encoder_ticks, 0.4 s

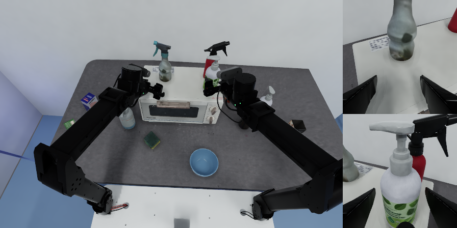R joints 26 81 65 1 4 0, 434 -118 291, 90 34 -28, 36 -93 1, 73. L joints -21 85 75 -21 4 3, 426 131 250, 76 -36 -53, -43 -90 0, 62. Camera -125 41 845, 56 1 -83, 3 -100 1
2339,2971,2792,2059,2092,2047,73,1809,3020,2899,1811,2088,2085,62

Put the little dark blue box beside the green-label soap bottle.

2359,2874,2733,1984,2116,2057,73,1924,2980,2836,1832,2191,2152,63
